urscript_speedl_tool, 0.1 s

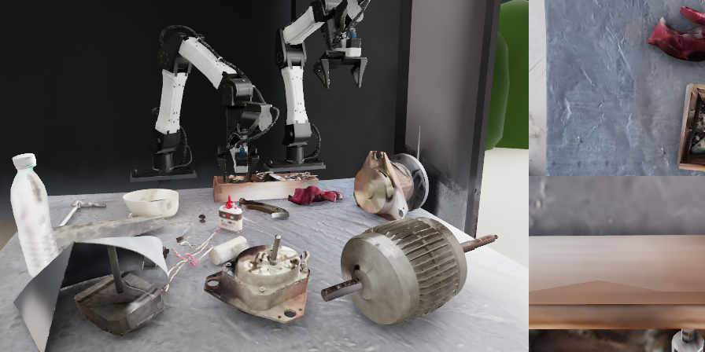R -77 312 1163, -2 100 1, -98 -2 -19, 66. L 223 60 1244, 11 90 -43, -96 -1 -27, 94. Camera 369, 0 26 97, 100 0 0

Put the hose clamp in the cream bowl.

speedl(in_tool([0.002, -0.004, 0.000, 0.00, 0.00, 0.00]), a=5) # right
rq_move(74) # right
speedl(in_tool([0.000, 0.000, 0.000, 0.00, 0.00, 0.00]), a=5) # left
rq_move(0) # left
